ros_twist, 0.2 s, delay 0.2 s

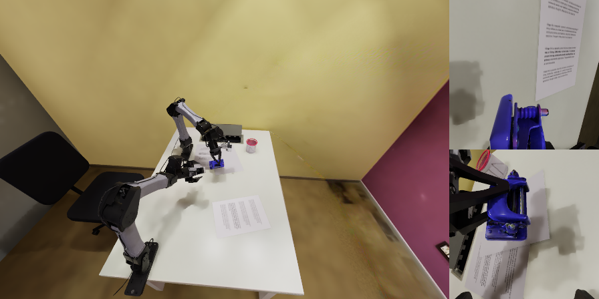R 184 70 168, 60 64 -48, 21 -70 -68, 78. L 289 159 156, 34 -59 -73, 22 -70 68, 33. Camera 384 -560 898, -6 75 -66, 100 8 0

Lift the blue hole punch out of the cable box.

right_twist: {linear: {x: -0.001, y: -0.004, z: -0.002}, angular: {x: 0.02, y: -0.01, z: -0.01}}
right_gripper: {position: 0.077}
left_twist: {linear: {x: -0.001, y: 0.001, z: 0.000}, angular: {x: 0.00, y: 0.02, z: -0.01}}
left_gripper: {position: 0.015}
